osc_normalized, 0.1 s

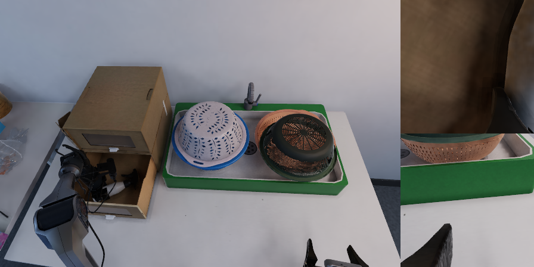R 176 -301 141, 95 -7 -31, -8 -100 -1, 100. L 339 455 35, -6 -9 -99, -87 -48 10, 40. Camera -6 -2 889, 60 11 -79, 9 -99 -6

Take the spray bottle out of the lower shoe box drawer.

[0.000, 0.000, 0.000, 0.000, 0.000, 0.000, -1.00, 0.013, 0.008, 0.093, 0.006, -0.075, 0.002, 0.32]
